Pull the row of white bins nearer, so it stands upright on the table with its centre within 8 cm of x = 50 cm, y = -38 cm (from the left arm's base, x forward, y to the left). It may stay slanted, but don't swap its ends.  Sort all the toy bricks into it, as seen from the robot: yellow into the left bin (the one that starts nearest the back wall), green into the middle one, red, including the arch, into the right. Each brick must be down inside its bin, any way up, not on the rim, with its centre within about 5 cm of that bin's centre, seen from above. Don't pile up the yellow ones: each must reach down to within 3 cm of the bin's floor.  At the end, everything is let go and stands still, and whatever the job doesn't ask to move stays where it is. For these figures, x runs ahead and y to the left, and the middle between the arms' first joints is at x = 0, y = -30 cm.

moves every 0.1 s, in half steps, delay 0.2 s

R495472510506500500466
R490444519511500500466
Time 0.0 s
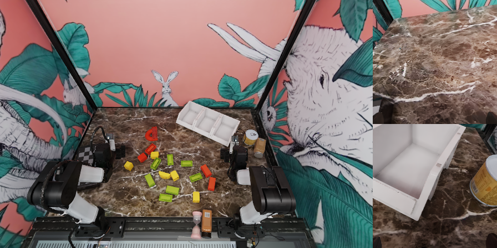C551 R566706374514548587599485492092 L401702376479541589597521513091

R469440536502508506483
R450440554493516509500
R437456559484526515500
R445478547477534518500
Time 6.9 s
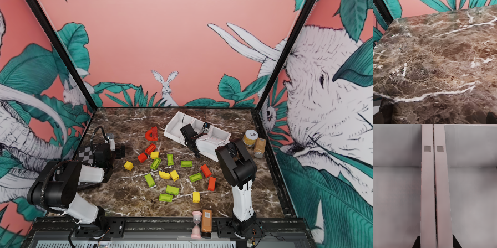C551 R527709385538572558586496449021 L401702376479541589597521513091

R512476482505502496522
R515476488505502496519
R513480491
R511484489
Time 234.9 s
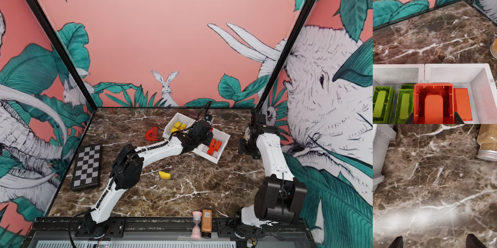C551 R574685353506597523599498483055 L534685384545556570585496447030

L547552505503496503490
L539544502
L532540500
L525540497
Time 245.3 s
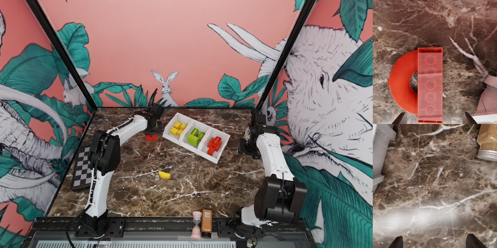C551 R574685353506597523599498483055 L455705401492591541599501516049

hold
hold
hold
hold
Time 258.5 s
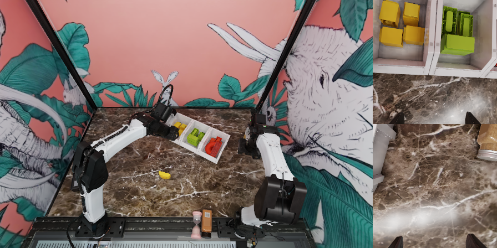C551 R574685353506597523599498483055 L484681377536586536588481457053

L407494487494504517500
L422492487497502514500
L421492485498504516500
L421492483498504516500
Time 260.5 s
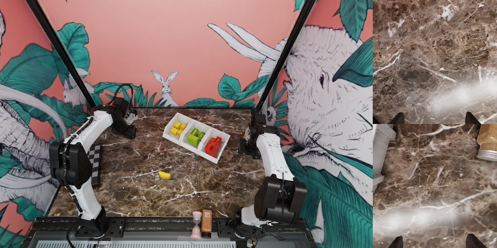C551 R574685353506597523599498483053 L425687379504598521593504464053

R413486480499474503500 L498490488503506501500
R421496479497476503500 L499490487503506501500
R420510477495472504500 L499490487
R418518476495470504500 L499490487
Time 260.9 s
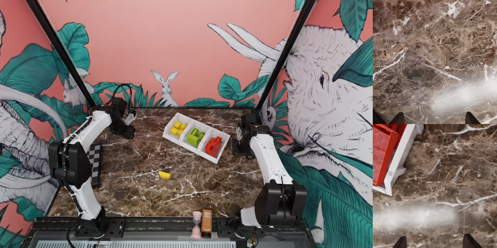C551 R560682352501597524600499498049 L425687379504598521593504464053

R429516476495472504500 L499490487
R426514481498470507500 L499490487
R421512483501466508500 L499490492
R432512485500470506500 L499492496
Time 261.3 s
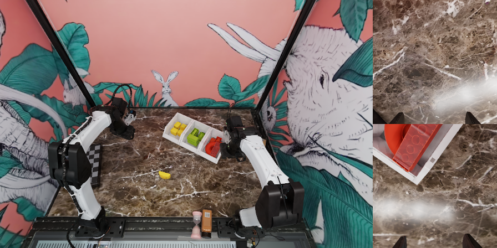C551 R550685349498598520599500513049 L425687378504598521593505463053

R426512486503464507500
R422512487503462507500
R434514489503466507500
R429516489503464507500
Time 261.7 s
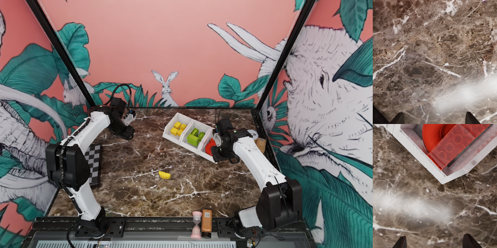C551 R539687346492598519596502529049 L425686377504597522592505462053

R425520488503462507500
R434520489502466506500
R427522488503464507500
R423524489505462509500
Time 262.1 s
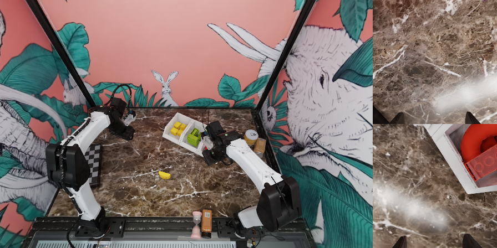C551 R528688344486597519589504546049 L425686377504598522592505462053

R434520489503466507500
R427522489505464509500
R424522491505460509500
R432520490505466509500
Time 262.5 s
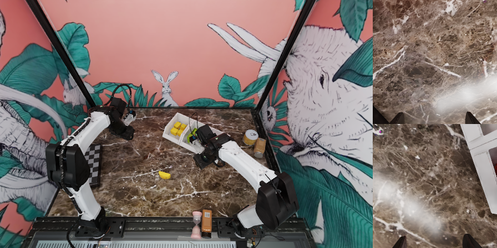C551 R518691342480596518579505561049 L425686377504597522592505462053

R425522488505464509500
R420524488508462510500
R429522489507466508500
R425522488508464510500
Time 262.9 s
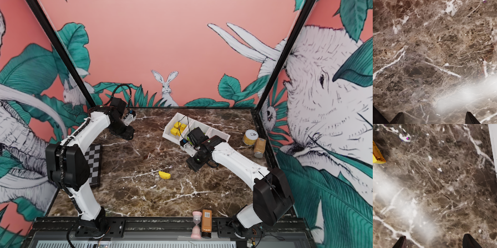C551 R508693341475595517567505574049 L425686377504597522592505462053

R419520490511464511500
R425518490508466510500
R419520490511466511500
R422518494511468511500
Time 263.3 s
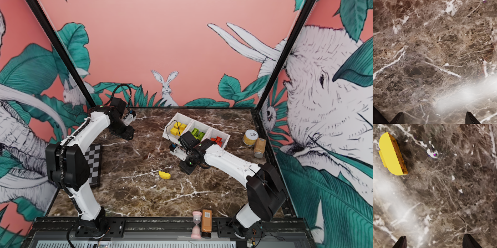C551 R496697338468594515551503586049 L425686377504597522592505462053

R421514496511470513500
R432510496509474512500
R442508501509480512500
R447506501508482510500
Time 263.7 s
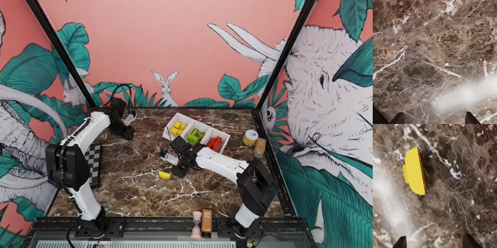C551 R488701337465593514540502591049 L425686377504597522592505462053

R451506502508484510500
R457506499505486509500
R461502500505488509500
R463502499503488507500
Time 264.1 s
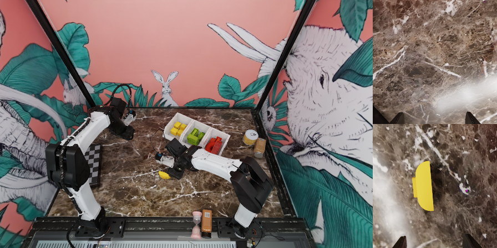C551 R483703336463592514534500594049 L425686377504597522592505462053

R463504499503488507500
R465506498503488507500
R468502500503490507500
R471498498503492507500
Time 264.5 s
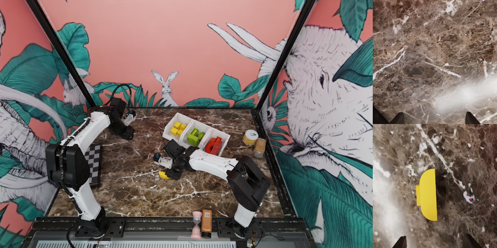C551 R480705336462591513530499595049 L425686377504597522592505462053

R476496499502494506500
R478496500502494506500
R480496499502494506500
R481496501500496506500
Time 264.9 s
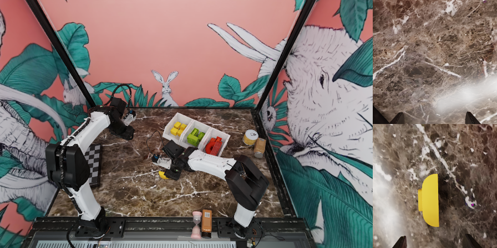C551 R479705336461591513528498596049 L425686377504597522592505462053

R480496499500496504500
R482496498500496504500
R482496498500496504500
R482496498500496504500
R482496498500496504500
R482496498500496504500
R482496498500496504500
R482496498500496504500
R485496499
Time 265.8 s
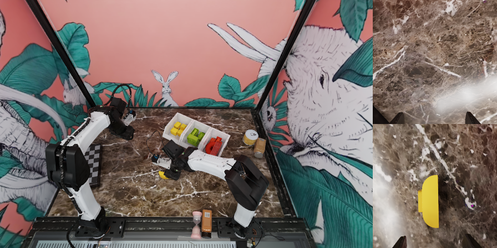C551 R479705336460591513528498596049 L425686377504597522592505462053

R489498498
R494498500
R496498500
R496498501
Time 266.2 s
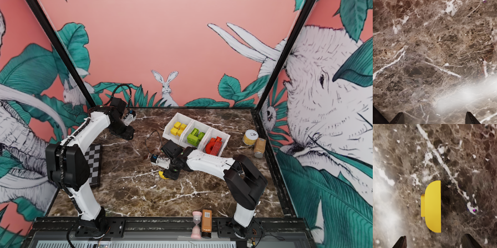C551 R477705336459590513527499596049 L425686377504597522592505462053

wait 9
R488524502
R476546505
R471562507499500498500
R471562507
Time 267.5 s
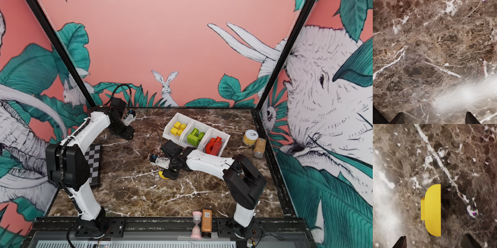C551 R476706337458590513526499596049 L425686377504597522592505462053

R478546509
R480532510
R488516509503506501460
R496508506502506499460
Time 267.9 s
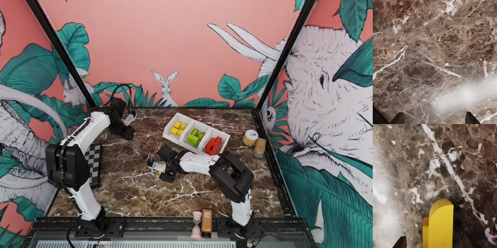C551 R472716337460591510524500597049 L425686377504597522592505462053

R500504506502506499472
R502504506502506499477
R504504505501506497477
R506504504501506497477
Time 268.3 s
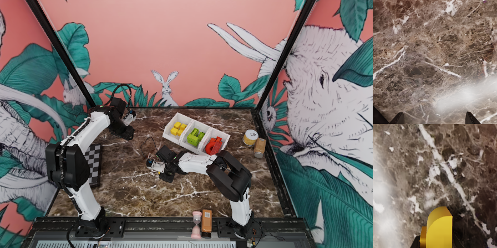C551 R470717337459590511524499597024 L425686377504597522592505462053

R509482518502506499490
R513456534503508503490
R524434568503512503490
R533420592502514499490
R543414610502516499490
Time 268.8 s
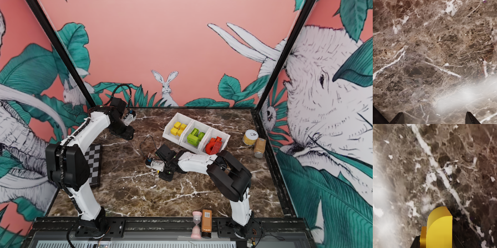C551 R469715339457590512525498597024 L425686377504597522592505462053

R544422607500514496490
R545454583495510491490
R547482566489508489490
R545492556487508490490
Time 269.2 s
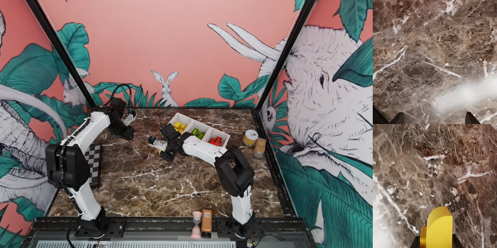C551 R471698360454586523534493594024 L425686377504597522592505462053

R541490557490510491490
R538484565492510495490
R537484567493510494490
R536494572492510495490
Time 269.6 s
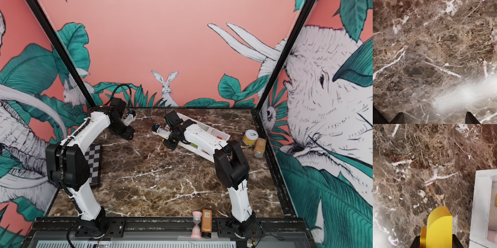C551 R475693373456587524538494592024 L425686377504597522592505462053

R536502572492510495490
R536510570492510495490
R535528562492510495490
R530538551492508495490
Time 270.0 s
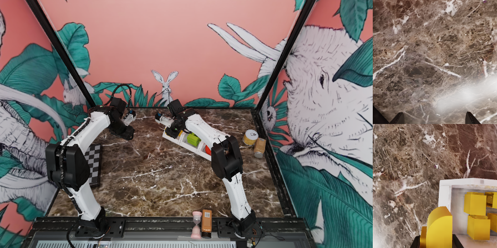C551 R477689388457586528543493590024 L425686377504597522592505462053

R526544539490506495490
R520540531492506497490
R518532523492506497490
R516528513493504498490
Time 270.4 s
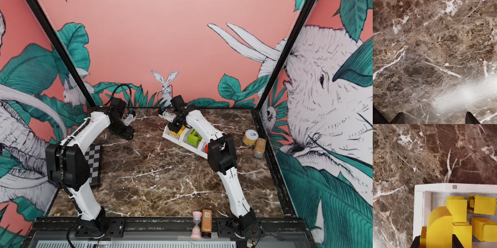C551 R479693398458586529547493588024 L425686377504597522592505462053

R513524510495504498490
R515528505493504498490
R514530508495506498490
R512530508495506498490
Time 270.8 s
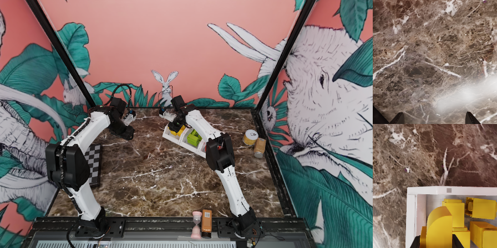C551 R479696400459587528547494588024 L425686377504597522592505462053

R511530511495506498490
R511530511495506498490
R513522510497506499490
R514514508497506499490
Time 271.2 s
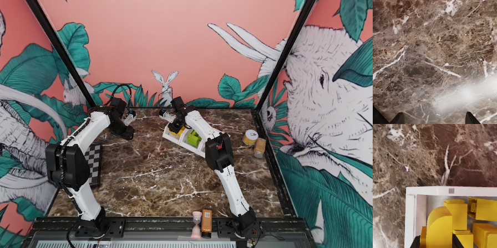C551 R479699401459587527547495588024 L425686377504597522592505462053

R514508508497506499490
R515510505497506499490
R515510505497506499490
R515508505497506499490
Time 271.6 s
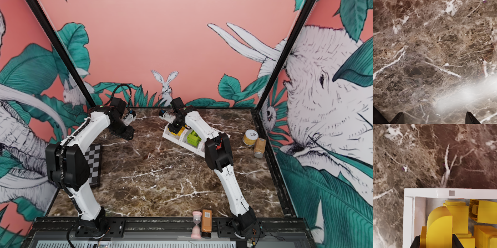C551 R479701401459587527547495588024 L425686377504597522592505462053

R515510505497506499490
R514510503496506500490
R514510503496506500490
R516510502495506498490
R516510502495506498490
R516510502496506500490
R516512502495506498490
R516512502495506498490
R516512502495506498490
R516512502495506498490
R516512502495506498490
R515510501495506498490
R513508499497504499490
R508506499
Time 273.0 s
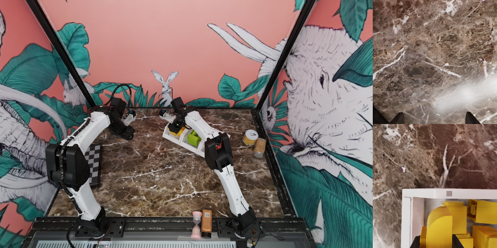C551 R479701402460587528548495588024 L425686377504597522592505462053

R504504499
R503504497
R503504497
R503504497
R503504497
R500524496495502498490
R500544494492502495490
R500558494489500494490
R497562493489500494490
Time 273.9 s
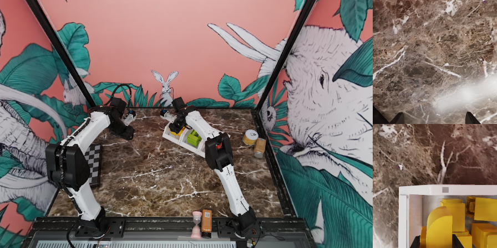C551 R480702402460588527549496587024 L425686377504597522592505462053

R497538493492500495490
R497522493
R496512495497500497490
R500506500
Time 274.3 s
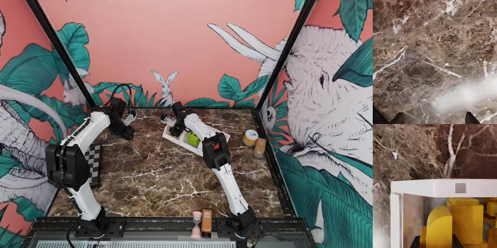C551 R481712401463590522549499587024 L425686377504597522592505462053

R504502505
R508500505499500498490
R512498504
R516500507
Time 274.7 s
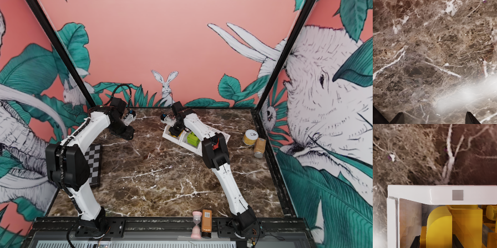C551 R480712402463590522549499587024 L425686377504597522592505462053

R514500509
R512502508
R508504499
R504506494
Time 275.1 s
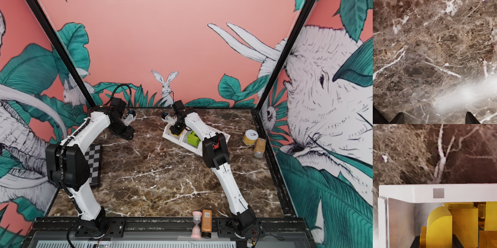C551 R482711404463590523551499586024 L425686377504597522592505462053

R502504493
R502504495
R502504493
R502504493
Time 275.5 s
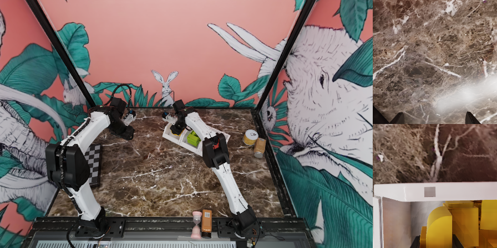C551 R482711405463590523551499586024 L425686377504597522592505462053

R502504495
R502504493
R502504493
R502504495
R502504493
R502504495
R502504493
R502504493
R502504495
R502504495
R502504493
R502504493
R502504493
R502504495
R502504495
R502504495
R502504493
R502504493
R502504495
R502504495499498498514
R502504493499498498511
R502504495499498498510
R502504495
R502504495
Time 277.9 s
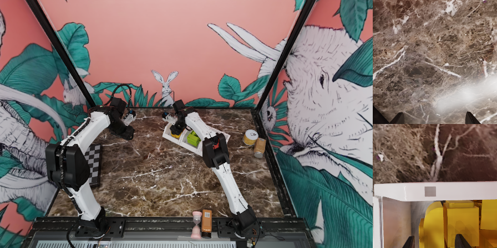C551 R482711405463590523551499586035 L425686377504597522592505462053

R502504495
R499458498508498503505
R498412501516498507505
R497390503519498510510
R496366506524498512507
